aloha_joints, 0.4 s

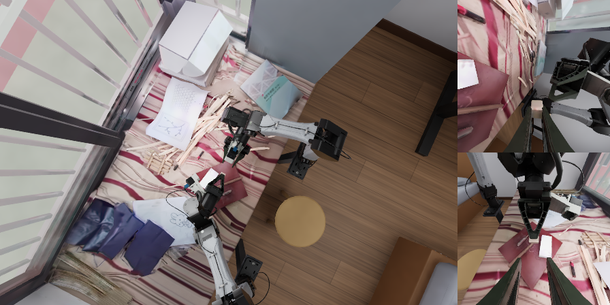R joints 6 94 60 -40 -66 -72, 294 -121 161, 1 92 -38, 100 -1 0, 39. L joints -35 104 61 7 50 -62, 293 -56 147, -1 -93 -38, 0 -38 93, 15. Camera 284 -99 1127, 3 -6 -100, -89 -45 0
[-0.617, 1.808, 1.064, 0.117, 0.867, -1.076, 0.17, 0.112, 1.634, 1.045, -0.696, -1.157, -1.260, 0.42]

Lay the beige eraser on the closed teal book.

[-0.617, 1.808, 1.065, 0.117, 0.867, -1.076, 0.00, 0.146, 1.625, 1.011, -0.588, -1.142, -1.175, 0.42]
